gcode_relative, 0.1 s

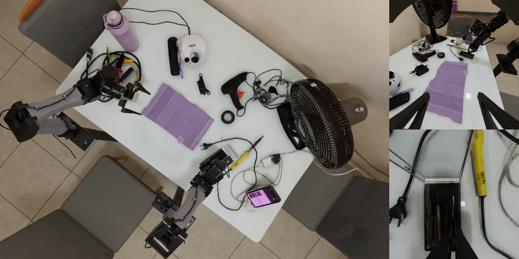R 292 -338 26, 40 -12 -91, -26 -97 1, 6. L 313 81 194, 24 -90 -37, -96 -27 2, 91. Camera 296 -205 1320, 6 4 -100, 62 -79 0

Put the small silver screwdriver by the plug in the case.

T1 G91 G1 X0.0 Y0.2 Z0.5 A0.0 B0.0 C0.0 S2.2
T2 G91 G1 X0.0 Y0.0 Z0.0 A0.0 B0.0 C0.0 S91.8
